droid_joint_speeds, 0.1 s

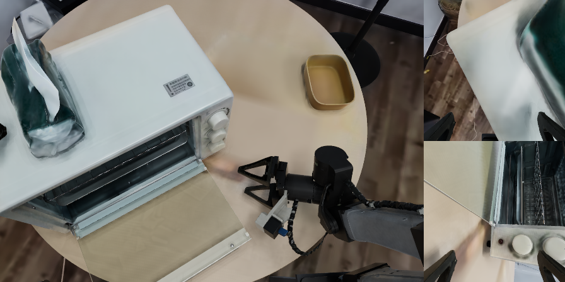R joints 15 88 15 41 -55 -107, 240 -103 79, 26 92 -30, 25 24 94, 92. L joints 13 76 97 -84 5 11, 271 356 306, 46 1 -89, 2 -100 0, 93. Camera 58 -3 730, 40 -4 -92, -5 -100 2

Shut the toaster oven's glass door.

[0.11, 0.09, -0.09, 0.29, 0.05, 0.02, 0.00, 0.00, 0.00, 0.00, 0.00, 0.00, 0.00, 0.00]
